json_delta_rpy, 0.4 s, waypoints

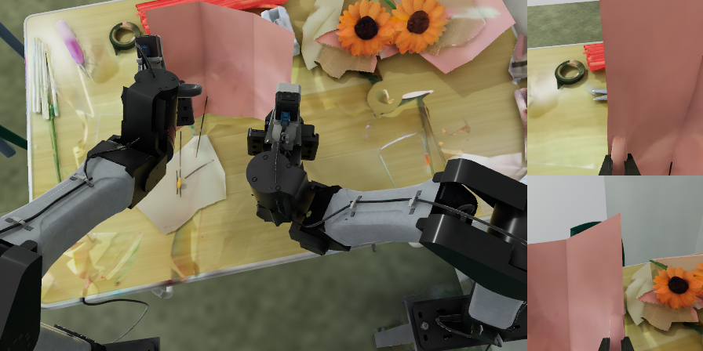R 351 -47 185, 98 -21 -4, -21 -98 -3, 8. L 432 147 146, 88 -2 -48, -3 -100 -2, 8. Camera -25 22 852, 36 -3 -93, -13 -99 -2

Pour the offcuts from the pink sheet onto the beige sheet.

{"right": {"position": {"x": 11.8, "y": 5.4, "z": 3.9}, "rotation": {"roll": 0.3, "pitch": 0.3, "yaw": 1.9}, "grip": 0.02}, "left": {"position": {"x": 11.7, "y": -4.2, "z": -1.8}, "rotation": {"roll": -0.5, "pitch": 0.8, "yaw": 0.5}, "grip": 0.02}}
